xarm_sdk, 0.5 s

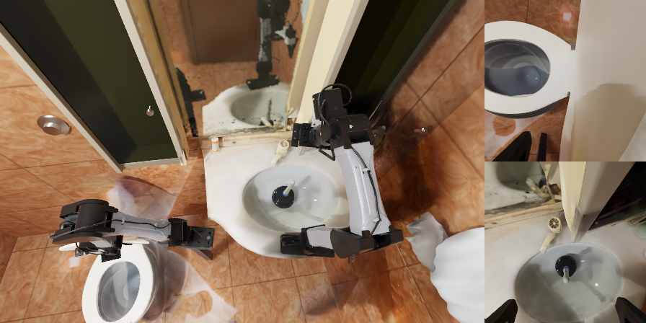R 280 -175 322, 48 0 -88, -2 -100 -1, 92. L -48 569 -107, 0 48 -88, 94 30 17, 63. Camera -136 24 931, 46 2 -89, 7 -100 2
right.set_servo_cartesian([280.2, -174.8, 322.4, -179.0, -28.7, -1.4])
right.set_gripper_position(850)
left.set_servo_cartesian([-48.5, 569.2, -106.7, 169.3, -27.0, 112.5])
left.set_gripper_position(579)

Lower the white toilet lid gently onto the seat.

right.set_servo_cartesian([280.0, -174.9, 322.5, -179.0, -28.7, -1.4])
left.set_servo_cartesian([-109.5, 547.7, -134.5, 161.9, -33.0, 120.7])
left.set_gripper_position(574)
